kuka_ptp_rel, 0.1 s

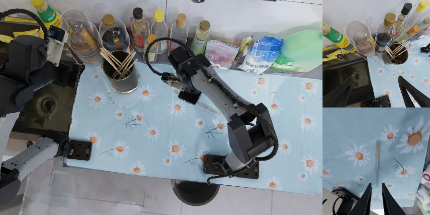R joints 38 101 73 -68 4 -32, 235 -143 72, -6 -13 -99, 94 -35 -1, 23. L joints -15 60 79 -71 0 0, 241 245 286, 59 -16 -79, -26 -96 1, 93. Camera -8 -53 1021, 19 2 -98, 11 -99 0

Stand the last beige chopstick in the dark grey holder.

R: PTP_REL {A1 0.95, A2 2.64, A3 2.91, A4 -0.46, A5 0.02, A6 0.33}
R: GRIP(24.3)
L: GRIP(93.2)
